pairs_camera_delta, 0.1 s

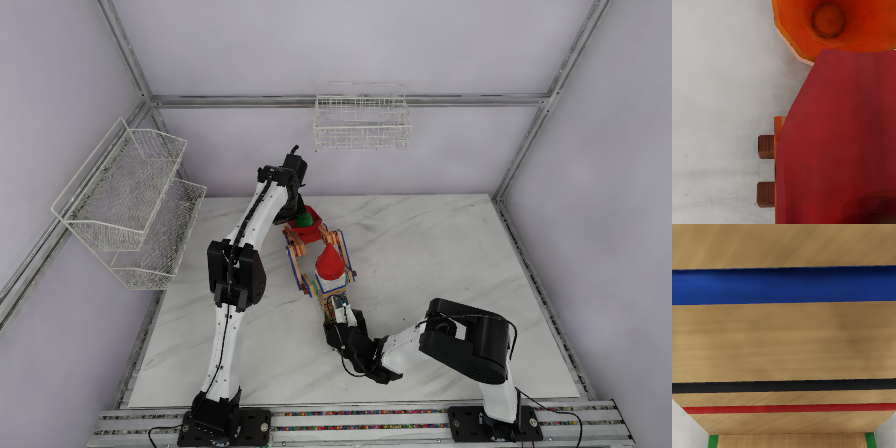R 5 257 912, -31 -30 90, 93 -28 23, 63. L -150 -16 981, -14 35 93, 92 -29 25, 3. Camera 878, 0 -65 -76

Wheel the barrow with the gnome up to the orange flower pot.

R: position x=-10 y=-12 z=-4 rotation rx=+0.9 ry=-2.3 rz=+1.9 grip=-41 | L: position x=-2 y=-2 z=+0 rotation rx=-1.0 ry=+0.4 rz=-0.2 grip=-3
